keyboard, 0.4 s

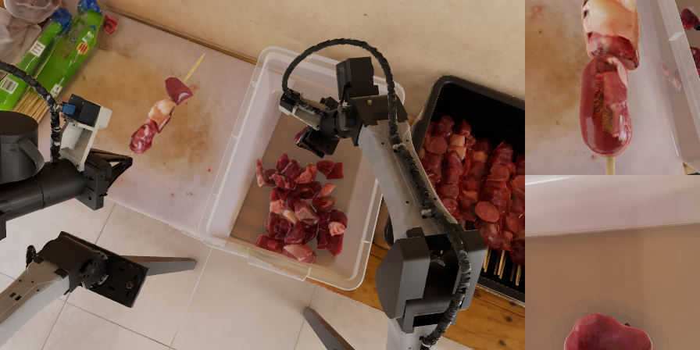R 102 696 276, -39 89 23, 45 -3 89, 67. L -222 522 153, 49 74 46, 84 -26 -48, 3. Camera 742, 0 97 24, 100 0 0

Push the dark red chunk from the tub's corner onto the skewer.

R> a2 f3 w4 q6 L> x3
